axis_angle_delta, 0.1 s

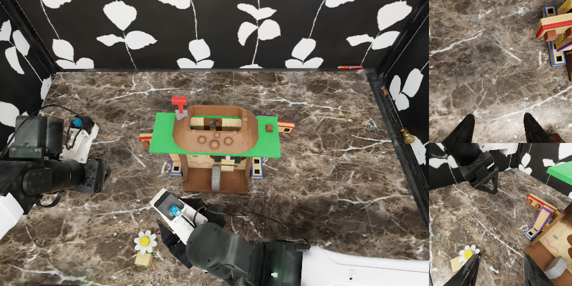R 167 91 190, 60 69 -42, 77 -63 6, 50. L 280 282 145, 49 -8 -87, -17 -98 -1, 56. Camera 1 5 712, 53 1 -85, 0 -100 -1

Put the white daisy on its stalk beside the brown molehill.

right position: -1.1 2.1 0.2; rotation: 0.40 -0.05 0.92 12.4; gripper: 5.0
left gripper: 5.7
